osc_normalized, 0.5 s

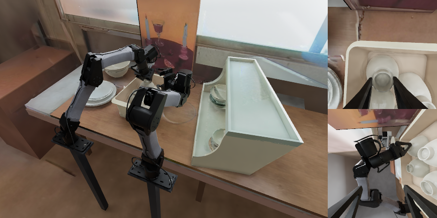R 360 -99 268, 44 90 -7, -6 -4 -100, 91. L 493 46 133, 38 6 -92, 5 -100 -5, 46. Camera -409 -481 850, 67 31 -68, 41 -91 -1

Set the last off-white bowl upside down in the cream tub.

[0.000, 0.000, 0.000, 0.000, 0.000, 0.000, -1.00, 0.000, 0.000, -0.070, -0.003, -0.009, 0.002, 1.00]
